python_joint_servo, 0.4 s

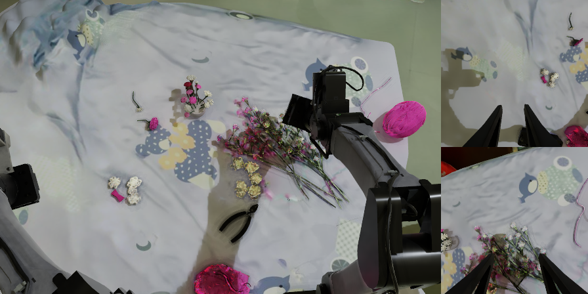R joints -1 93 58 -18 2 22, 416 -204 106, 60 -2 -80, -33 -92 -22, 73. L joints 42 79 76 -67 10 26, 239 383 202, 34 9 -94, 25 -97 0, 36. Camera -27 33 886, 43 -3 -90, -8 -100 0
right.servo_j([-0.010, 1.618, 1.017, -0.308, 0.029, 0.389])
right.gripper.move(0.073)
left.servo_j([0.741, 1.387, 1.329, -1.174, 0.182, 0.461])
left.gripper.move(0.036)

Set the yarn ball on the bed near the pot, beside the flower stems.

right.servo_j([-0.344, 1.660, 1.193, -0.530, -0.029, 0.419])
right.gripper.move(0.083)
left.gripper.move(0.037)
